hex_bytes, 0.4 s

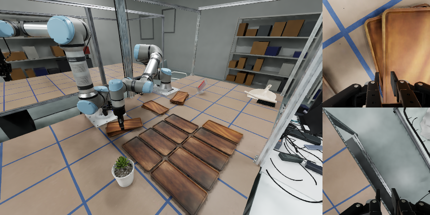R -967 243 790, -1 100 -1, -27 1 96, 22. L -265 549 689, 0 100 0, -30 0 96, 22. Camera 592, 0 50 87, 100 0 0

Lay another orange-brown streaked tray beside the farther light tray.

800800800800800800BEF8027FE81A806804814FFF
